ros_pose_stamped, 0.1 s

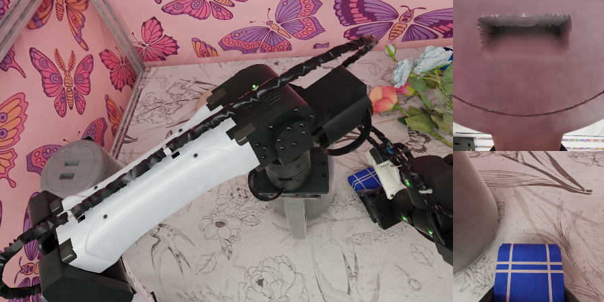R 313 -94 40, 61 45 -66, 53 -84 -8, 51. L 228 47 216, 17 0 -98, 3 -100 0, 34. Camera -2 4 700, 50 27 -82, 14 -96 -23
right_pose: {position: {x: 0.3133, y: -0.0942, z: 0.0396}, orientation: {x: -0.879, y: -0.238, z: -0.385, w: 0.151}}
right_gripper: {position: 0.0512}
left_pose: {position: {x: 0.2278, y: 0.0470, z: 0.2159}, orientation: {x: 0.996, y: 0.015, z: 0.087, w: 0.000}}
left_gripper: {position: 0.0341}

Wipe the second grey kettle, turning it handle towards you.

right_pose: {position: {x: 0.3162, y: -0.0982, z: 0.0844}, orientation: {x: -0.869, y: -0.257, z: -0.392, w: 0.157}}
right_gripper: {position: 0.0104}
left_pose: {position: {x: 0.2241, y: 0.0489, z: 0.2110}, orientation: {x: 0.997, y: 0.000, z: 0.079, w: -0.007}}
left_gripper: {position: 0.0000}
